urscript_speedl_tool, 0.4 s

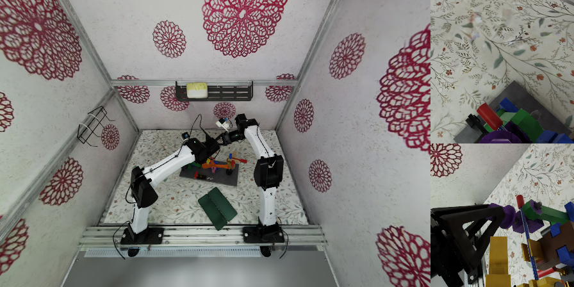R -5 613 514, -94 33 -12, 19 77 61, 14. L -145 658 482, -45 65 61, 82 3 57, 24. Camera 887, 0 77 64, 100 0 0

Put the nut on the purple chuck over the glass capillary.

speedl(in_tool([0.000, 0.000, 0.000, 0.00, 0.00, 0.00]), a=5) # right
rq_move(255) # right
speedl(in_tool([-0.006, 0.000, 0.007, 0.00, 0.00, 0.00]), a=5) # left
rq_move(255) # left
